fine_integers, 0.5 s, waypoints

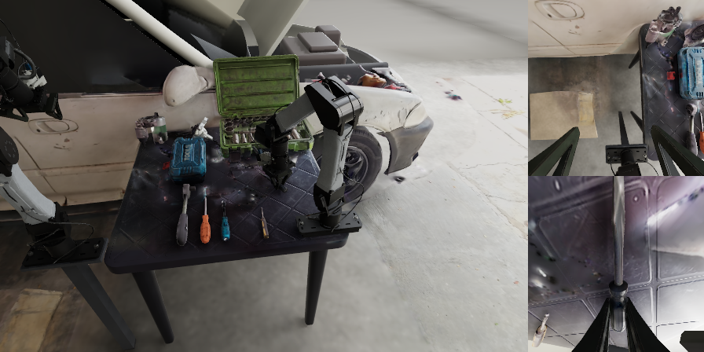R 198 -267 20, -4 -1 -100, 53 -85 -1, 20. L 273 431 309, 43 -1 -90, -2 -100 0, 92. Camera -593 -101 730, 76 -11 -64, -14 -99 0
19813,-26680,2049,-30194,-8613,637,2035,27299,43135,30922,30566,-345,6922,9220

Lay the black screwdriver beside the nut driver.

16514,-23002,6261,-30573,-6826,144,0,27299,43136,30925,30562,-341,6951,9220
